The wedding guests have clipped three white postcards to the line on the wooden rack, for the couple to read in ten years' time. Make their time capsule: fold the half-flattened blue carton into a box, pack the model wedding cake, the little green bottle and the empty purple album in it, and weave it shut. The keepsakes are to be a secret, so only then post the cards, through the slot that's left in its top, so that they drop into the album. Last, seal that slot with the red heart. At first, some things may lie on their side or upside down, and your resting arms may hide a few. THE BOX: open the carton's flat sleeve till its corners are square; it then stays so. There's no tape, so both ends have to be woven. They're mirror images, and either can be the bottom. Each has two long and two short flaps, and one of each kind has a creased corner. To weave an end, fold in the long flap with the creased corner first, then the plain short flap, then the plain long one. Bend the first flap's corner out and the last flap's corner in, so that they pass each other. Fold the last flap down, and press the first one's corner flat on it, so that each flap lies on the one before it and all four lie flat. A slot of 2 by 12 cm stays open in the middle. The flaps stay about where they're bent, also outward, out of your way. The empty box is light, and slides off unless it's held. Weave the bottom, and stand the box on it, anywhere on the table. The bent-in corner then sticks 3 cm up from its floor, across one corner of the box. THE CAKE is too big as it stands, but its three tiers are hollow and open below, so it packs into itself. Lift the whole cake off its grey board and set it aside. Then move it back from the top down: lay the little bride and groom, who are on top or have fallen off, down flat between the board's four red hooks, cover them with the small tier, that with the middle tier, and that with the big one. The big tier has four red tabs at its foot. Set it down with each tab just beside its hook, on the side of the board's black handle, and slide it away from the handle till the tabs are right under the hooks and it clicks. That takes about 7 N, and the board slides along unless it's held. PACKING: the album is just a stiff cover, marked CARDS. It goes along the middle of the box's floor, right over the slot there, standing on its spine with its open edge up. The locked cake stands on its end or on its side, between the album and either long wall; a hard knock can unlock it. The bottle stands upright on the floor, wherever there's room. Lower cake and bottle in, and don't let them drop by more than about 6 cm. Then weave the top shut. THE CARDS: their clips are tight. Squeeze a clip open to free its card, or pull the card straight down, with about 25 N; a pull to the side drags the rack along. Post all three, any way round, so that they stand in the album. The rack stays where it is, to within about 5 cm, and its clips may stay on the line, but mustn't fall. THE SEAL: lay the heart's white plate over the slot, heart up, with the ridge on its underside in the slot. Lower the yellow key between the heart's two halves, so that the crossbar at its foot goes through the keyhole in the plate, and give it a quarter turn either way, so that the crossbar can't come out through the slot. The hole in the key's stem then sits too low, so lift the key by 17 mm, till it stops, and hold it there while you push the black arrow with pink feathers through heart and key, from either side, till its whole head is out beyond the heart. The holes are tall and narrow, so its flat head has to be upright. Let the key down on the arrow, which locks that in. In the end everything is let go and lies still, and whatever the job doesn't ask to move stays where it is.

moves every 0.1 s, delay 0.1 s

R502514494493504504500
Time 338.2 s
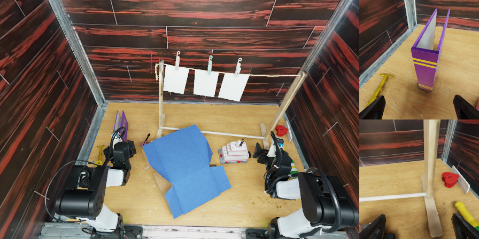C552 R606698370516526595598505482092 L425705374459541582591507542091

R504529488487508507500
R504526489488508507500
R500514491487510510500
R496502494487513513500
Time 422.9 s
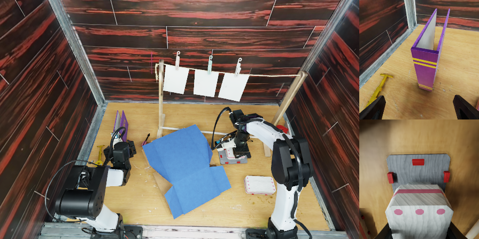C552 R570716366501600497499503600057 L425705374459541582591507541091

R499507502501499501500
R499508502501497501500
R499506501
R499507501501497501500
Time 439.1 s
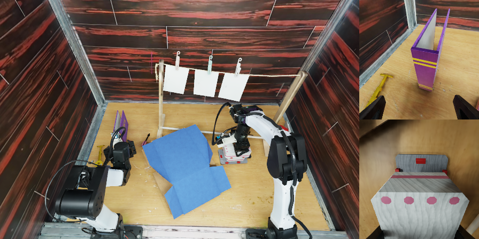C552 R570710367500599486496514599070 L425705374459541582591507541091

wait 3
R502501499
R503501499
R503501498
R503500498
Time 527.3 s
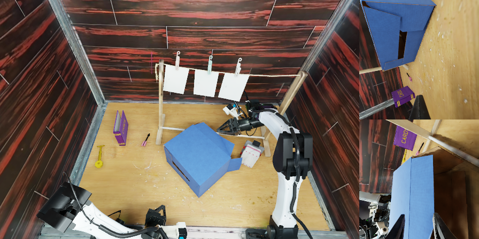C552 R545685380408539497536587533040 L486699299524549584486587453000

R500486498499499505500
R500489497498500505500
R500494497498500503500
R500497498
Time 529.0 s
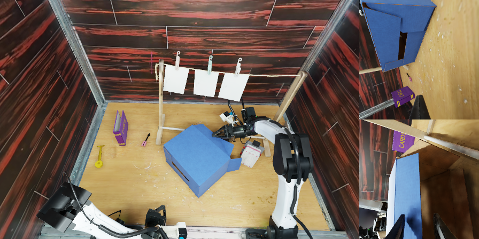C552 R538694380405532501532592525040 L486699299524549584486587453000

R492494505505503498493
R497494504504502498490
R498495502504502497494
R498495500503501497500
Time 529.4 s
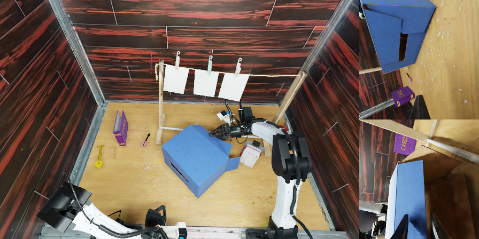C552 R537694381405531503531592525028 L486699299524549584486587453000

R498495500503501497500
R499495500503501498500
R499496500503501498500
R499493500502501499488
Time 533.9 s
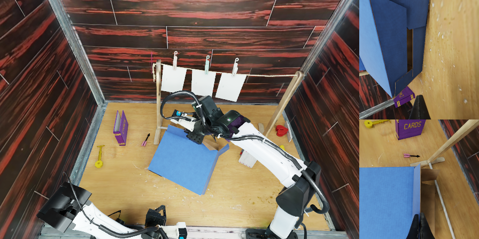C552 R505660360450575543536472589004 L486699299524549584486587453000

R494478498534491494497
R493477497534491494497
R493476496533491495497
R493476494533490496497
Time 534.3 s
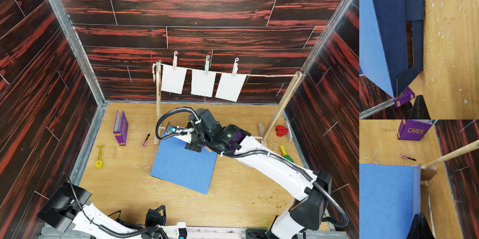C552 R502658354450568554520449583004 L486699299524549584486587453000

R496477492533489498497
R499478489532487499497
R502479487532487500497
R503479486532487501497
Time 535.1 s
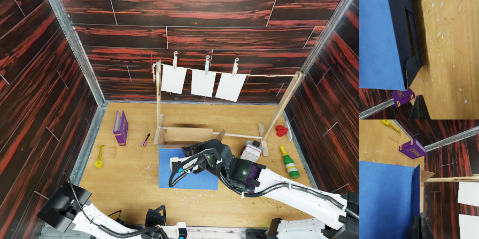C552 R503657337434542562498416554004 L486699299524549584486587453000

R509524491509505499497
R509530489504507497497
R510533487500508496497
R510535484497508495497
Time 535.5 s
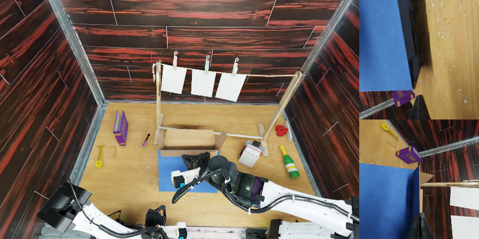C552 R503658330432534565499411545004 L486699299524549584486587453000

R511537483495507495497
R510539482495507495497
R510541484494507495497
R510542488494507495497
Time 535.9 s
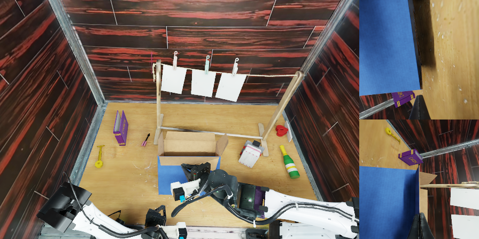C552 R502660321431533565499410544003 L486699299524549584486587453000

R511539496494507495498
R511539497494507494498
R510540498494506494498
R511541498494506493498
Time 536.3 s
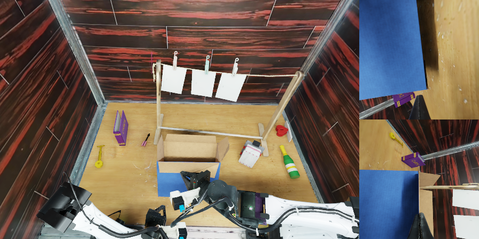C552 R502661316431533565500411545003 L486699299524549584486587453000

R511541499494506493498
R511541498493505493498
R510542498493505493498
R510543498493505493498
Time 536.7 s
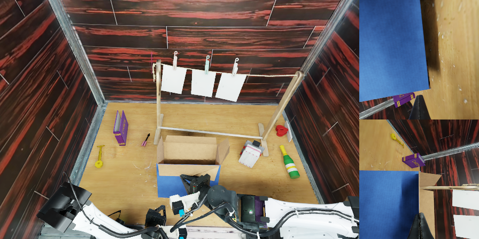C552 R502662314431532565500410544002 L486699299524549584486587453000

R510543499493505492498
R510542501492505492498
R511541503492505492498
R511541504492505492498
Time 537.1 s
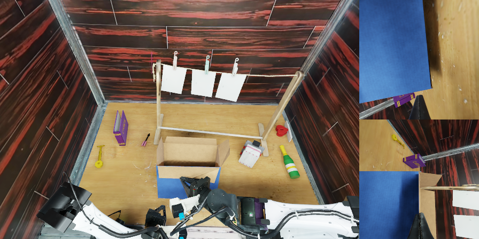C552 R501663313431532565500410544002 L486699299524549584486587453000

R511541504492505492498
R511541504492505492498
R511541504492505492498
R511541504492505492498
R511541504492505492498
R511541504492505492514
R511541504492505492512
R510538505494505492509
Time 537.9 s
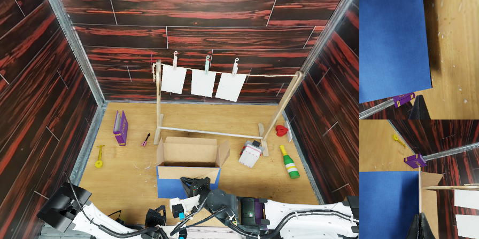C552 R503669312433538564497412548015 L486699299524549584486587453000

R505517505498503497500
R501503504
R497489503502501504500
R495483502503500506513
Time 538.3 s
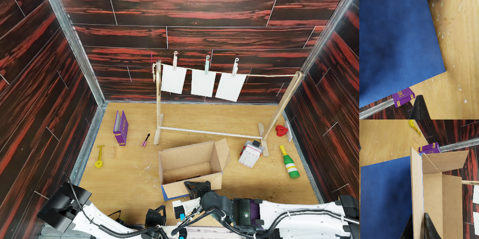C552 R506678313438546564491415552015 L486699299524549584486587453000

R495483502503500506513
R495484501502500506507
R496486501502500504500
R497489501502500503500
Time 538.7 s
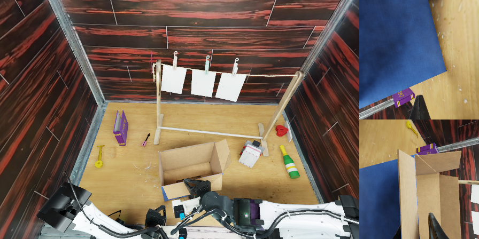C552 R505676313437543565494414551027 L486699299524549584486587453000

R497491500
R498493500
R499495500
R500497500
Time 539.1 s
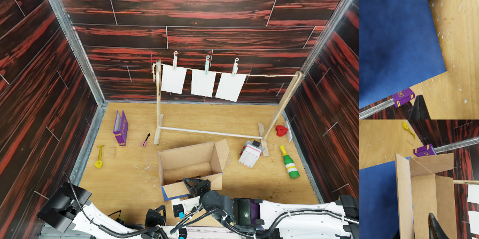C552 R504674314437541566496413550027 L486699299524549584486587453000

R500498499
hold
R506500497499501499500
R513501495499502497500
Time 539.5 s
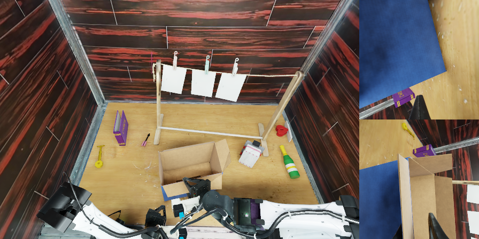C552 R505673314437541566496413550027 L486699299524549584486587453000

R521493484499501498500
R526486472499499500500
R520491477
R514502489
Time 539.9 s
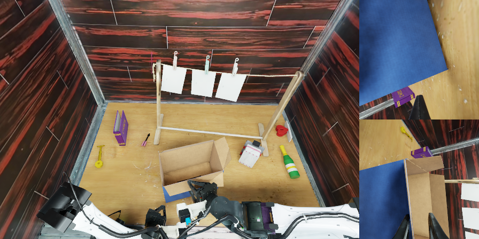C552 R510666306433537564499413549027 L486699299524549584486587453000

R508514500499503495500
R505517501499503494500
R504515501499502494500
R503515501499502495500
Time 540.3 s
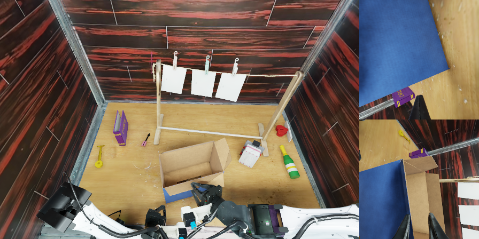C552 R511666306434537566499413549027 L486699299524549584486587453000

R502514501499501495500
R501510500499501497500
R501507500
R501504499
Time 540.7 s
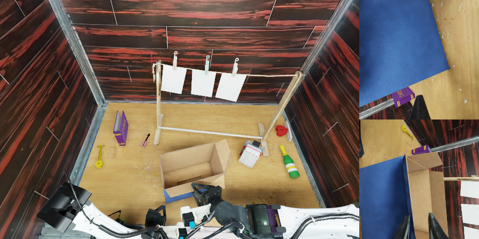C552 R512668307437540566497413550027 L486699299524549584486587453000

R501503499
R500503499
R500503499
R500503499
hold
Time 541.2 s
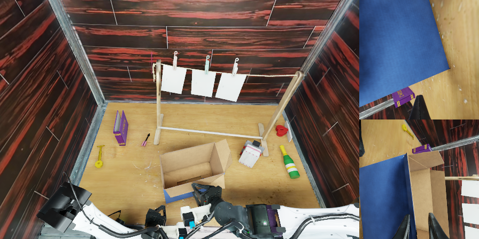C552 R512669307437541566497413550027 L486699299524549584486587453000

hold
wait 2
R507505494497500495500 L491495497500497501500
R515510488494500490500 L481490494501493501500
R515504481490495488506 L481484486501493501500
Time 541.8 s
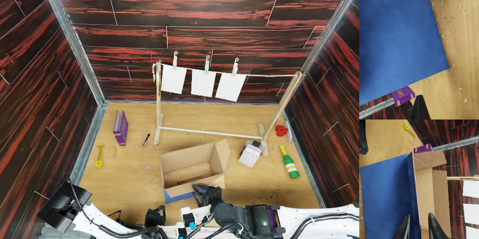C552 R513672305438545565492415552027 L484699299523549584485587453000

R511493479488491491506 L485481481500494499500
R507488481488490494500 L488481483500495499500
R507489487488491496500 L492486487500497499500
R507492493489493497500 L496490490500499500500
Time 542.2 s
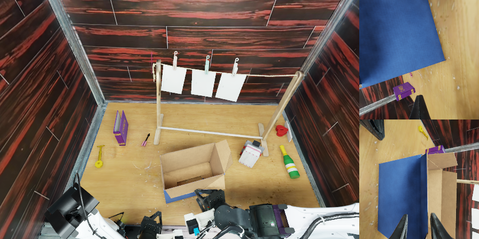C552 R515670300438555555482421559032 L482694292523549584486587453000

R507492497490495498500 L501493491500500500500
R506489499491496500500 L503494492500501500500
R503487500494497502500 L502495495
R502486502496498503500 L500495497
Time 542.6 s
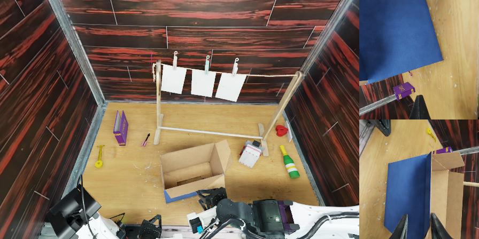C552 R517670300438561549478426564032 L483694289524549584486587453000

R501485503498500503500 L499496499
R500483504498500504500 L499496499
R500483504499500504500 L499496499
R500486503499500503500 L499496499
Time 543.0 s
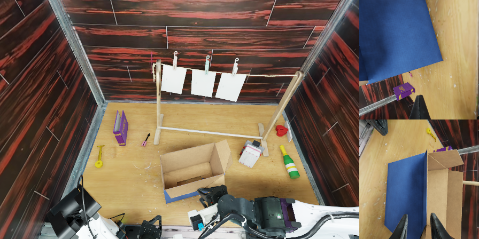C552 R517669301438561549480427565032 L483693289524549584486587453000

R500487500499499503500 L499496500
R499487499499499503500 L499498500
R499487499499499503500
R499488499499499503500
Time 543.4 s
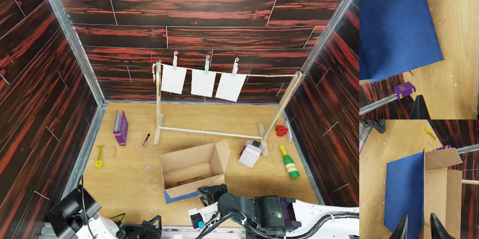C552 R517668301438561549480427566032 L483693289524549584486587453000

R500490500
R501494500
R501498500
hold
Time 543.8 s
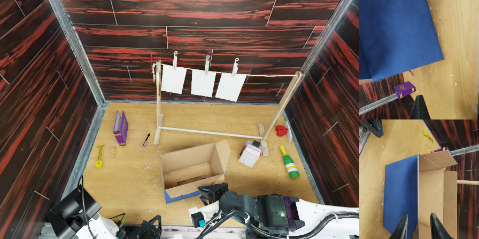C552 R517666301436560549482427566033 L483693289523549584486587453000

hold
hold
R495507506502500501500
R490513510
R489514510503499501500
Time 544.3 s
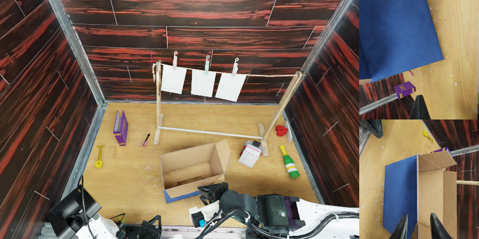C552 R517666303436559549483427566033 L483693289523549584486587453000

R486517509
R485515507
R485514508
R487514506
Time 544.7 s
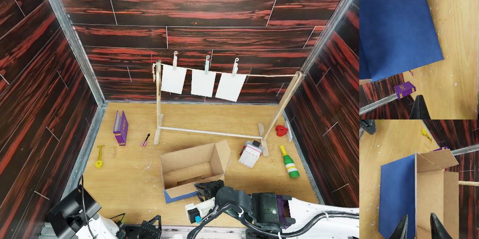C552 R514669306436559550482426565033 L483693289523549584486587453000

R489513505
R490512504
R491513504
R491513505
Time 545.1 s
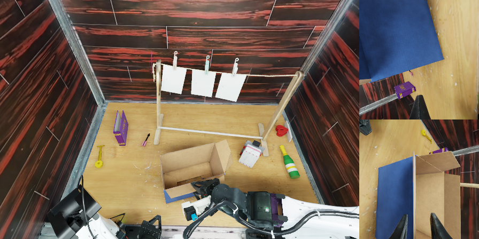C552 R511670307435558550483426564033 L483693289523549584486587453000

R492514504
R494512503500500499486
R496511501500500499486
R498510500500500499483
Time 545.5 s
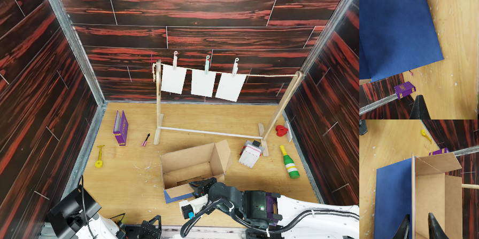C552 R510671308435558550483426564019 L483693289523549584486587453000

R498510500500500499490
R498510500500500499486
R498510500500500499491
R499508500
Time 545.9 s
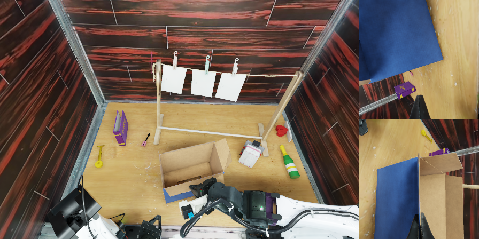C552 R510672308435558550483425564003 L483693289523549584486587453000

R500507500
R500506500
R500506500
R501505500
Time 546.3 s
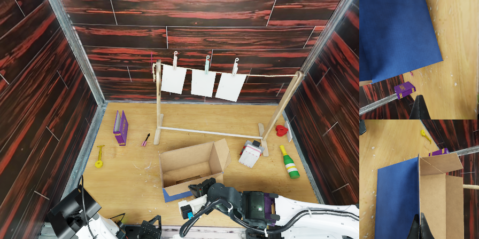C552 R509673309435557550483425564003 L483693289524549584486587453000

R502505499
R502505499
R502505499
R502505500
R502504499
R505500503501504497498
R508497507502509495498
R504486511506514499498
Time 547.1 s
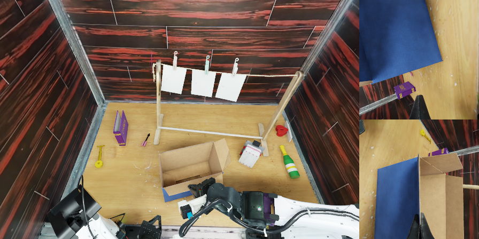C552 R509673309436557551484425564003 L483693289524549584486587453000

R500475515510519502498
R499476515514520502498
R498477516517521503498
R499482514515517503498
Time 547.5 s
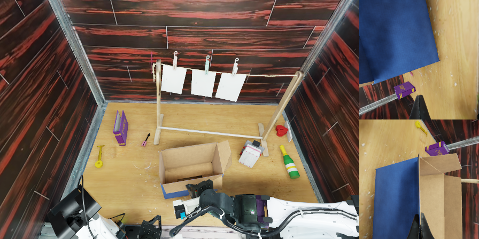C552 R507672309443554562490421560003 L483693289524549584486587453000

R500486513513514503498
R502488511510511502498
R502491509509509501498
R502493507508507501498
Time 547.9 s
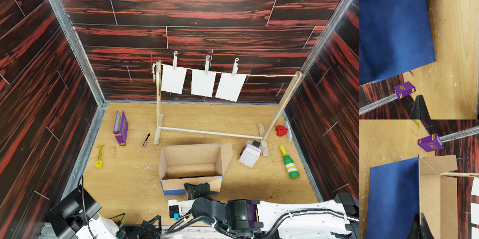C552 R505673311449549570495417555003 L483693289524549584486587453000

R501496506507506500498
R501498505507505500498
R501498504506505499498
R502498503505504499498
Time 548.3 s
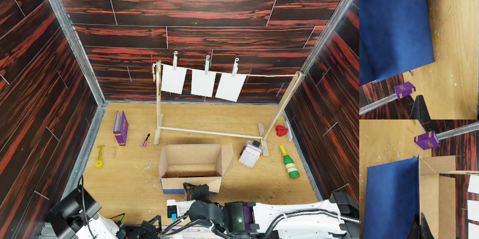C552 R505673311451546574498414551003 L483693289524549584486587453000

R502497503504503498498
R503497503503502498498
R503497503502502498498
R503497503502502498498
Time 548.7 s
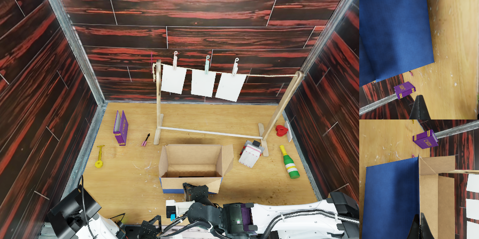C552 R505674312452545575499414551003 L483693289524549584486587453000

R503497503502502498498
R503497503502501498498
R503497503502501498498
R503497503502501498498
R502497502
R502497501
R501497501
R500497500
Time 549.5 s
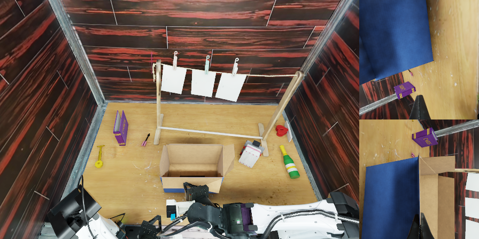C552 R505673312453545576498413550003 L483693289524549584486587453000

R500497500
R499498500
R499498500
R499498499
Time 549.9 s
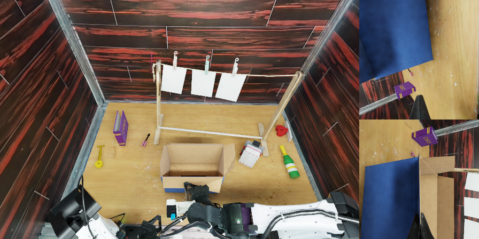C552 R506673312454545577497413549003 L483693289524549584486587453000

R498498499
R499498500
R499498500
R499498499
R498498499
R499498500
hold
R499499499
R498499499 L503492493497501500500
R499499499 L506484486494502500500
R499499500 L516471474488504496500
L521463467484506493500
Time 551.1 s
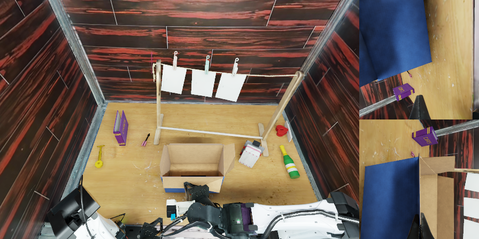C552 R506673312454545577497413549003 L487689284527553580487585448000

R499499500 L522456466481506491500
R499498499 L521455468480507492500
R499498499 L517455474480506493500
L514455478480506493500
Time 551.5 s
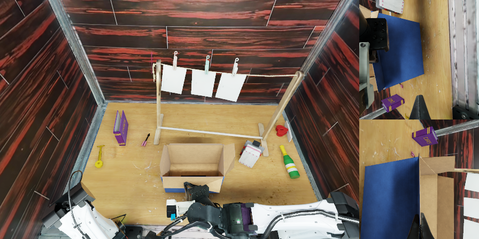C552 R506673312454545577497413549003 L496674272540565564494572431000

L508455484479506494500
L504454489478506494500
L497455501477506496500
L493456510476507498500
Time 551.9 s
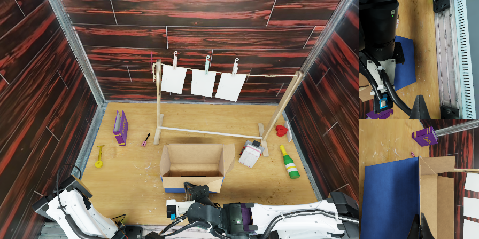C552 R506673312454545577497413549003 L499658267550574546496555416000

L493460521475507499500
L495462526475509499500
L503471526478507498500
L513477521480506496500
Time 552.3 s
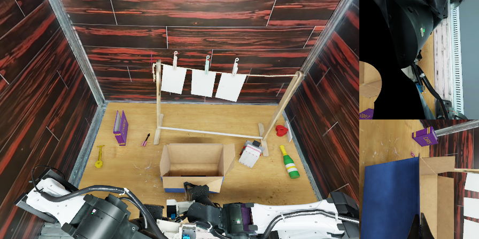C552 R505673312454545577497413549003 L496645280549582530501533406000

L520481517483505495500
L528485519485502495500
L533486521487499494500
L536488524488496493500
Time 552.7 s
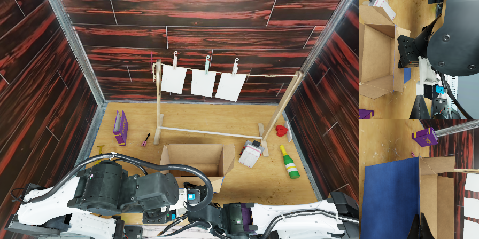C552 R505673312453545576496413549003 L501641290546586521508519402000

L531489518491497493500
L533491518491496493500
L536492519491495493500
L540494525491492494500
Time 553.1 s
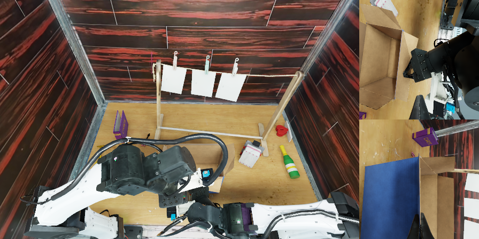C552 R505673312453545576496413549003 L509640298545588517516511402000

L532496518493494495500
L532500516493493496500
L533501516493492495500
L540502521493490495500
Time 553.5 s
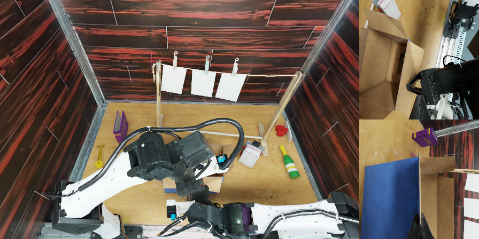C552 R505673312453545576496413549003 L519641304542589515523506403000

L533503517494492496500
L533507516495492496500
L533509515495491496500
L539511519496490496500
